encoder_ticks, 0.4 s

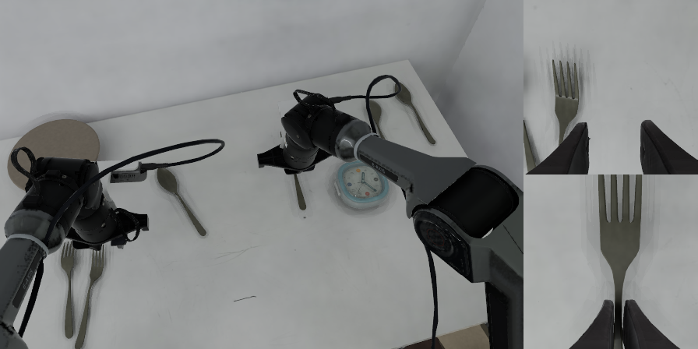R joints 24 123 -94 -8 53 32, 441 -129 55, 25 -3 -97, -8 -100 2, 4. L joints -16 103 -76 3 62 -11, 354 213 96, 9 5 -99, -13 -99 -7, 27. Camera 13 44 770, 51 -13 -85, -25 -97 0
2323,3443,976,1954,2655,2408,4,1865,3222,1184,2077,2753,1927,27

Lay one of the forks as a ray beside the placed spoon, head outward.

2325,3438,972,1957,2661,2406,0,1869,3220,1188,2074,2753,1936,27
